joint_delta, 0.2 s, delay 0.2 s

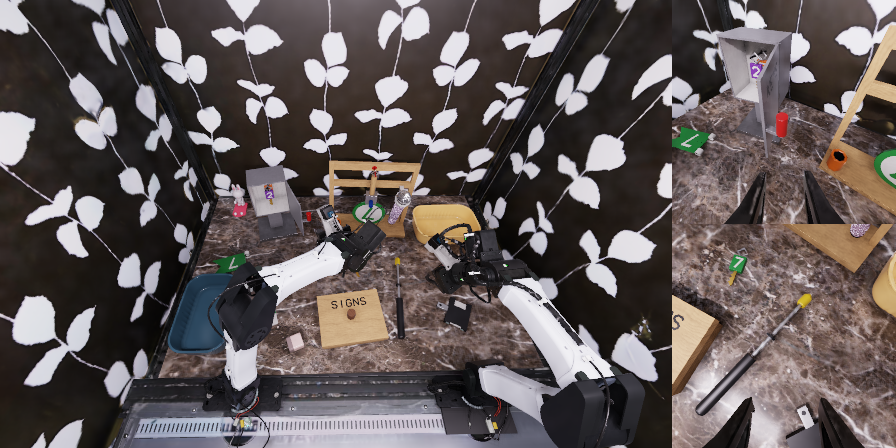R joints 6 63 54 -49 -16 -24, 269 -227 171, 46 33 -82, 57 -82 0, 47. L joints -48 106 88 -41 -71 -62, 391 101 230, 81 51 -30, 54 -84 3, 29. Camera -131 74 873, 64 -2 -77, -1 -100 1

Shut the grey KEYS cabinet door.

R500500500500500500501 L549513484635493625499
